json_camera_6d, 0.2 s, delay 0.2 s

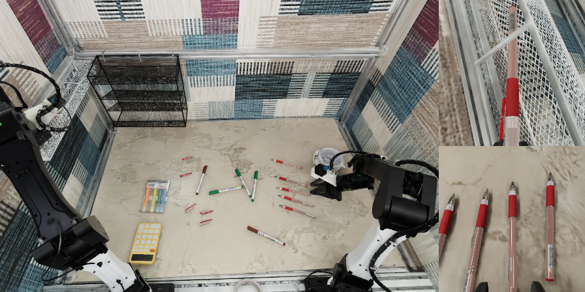R 359 160 915, -71 28 65, 26 -75 60, 31. L -504 -42 647, -46 -6 89, 63 68 37, 12. Camera 880, -1 -63 -78
{"right": {"position": [0.359, 0.160, 0.915], "rotation": [-0.661, -0.594, -0.460, 0.258, -0.754, 0.604], "gripper": 0.031}, "left": {"position": [-0.504, -0.042, 0.647], "rotation": [0.623, -0.733, 0.273, 0.634, 0.678, 0.373], "gripper": 0.012}}

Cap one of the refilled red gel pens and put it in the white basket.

{"right": {"position": [0.359, 0.160, 0.915], "rotation": [-0.660, -0.594, -0.459, 0.258, -0.754, 0.604], "gripper": 0.032}, "left": {"position": [-0.505, -0.039, 0.651], "rotation": [0.605, -0.744, 0.284, 0.650, 0.668, 0.363], "gripper": 0.000}}
